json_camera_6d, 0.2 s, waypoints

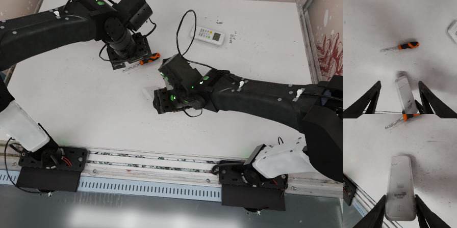R -25 -35 693, -46 10 88, 87 -16 47, 56. L -113 -170 693, 11 11 99, 94 -33 -6, 73. Camera 700, 0 -39 -92
{"right": {"position": [-0.025, -0.035, 0.693], "rotation": [-0.190, -0.982, 0.009, 0.867, -0.163, 0.471], "gripper": 0.056}, "left": {"position": [-0.113, -0.170, 0.693], "rotation": [-0.314, -0.939, 0.140, 0.943, -0.325, -0.065], "gripper": 0.073}}

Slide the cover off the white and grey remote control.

{"right": {"position": [-0.023, -0.041, 0.697], "rotation": [-0.345, -0.859, -0.377, 0.817, -0.473, 0.330], "gripper": 0.040}, "left": {"position": [-0.118, -0.149, 0.715], "rotation": [-0.574, -0.766, 0.291, 0.819, -0.534, 0.209], "gripper": 0.074}}
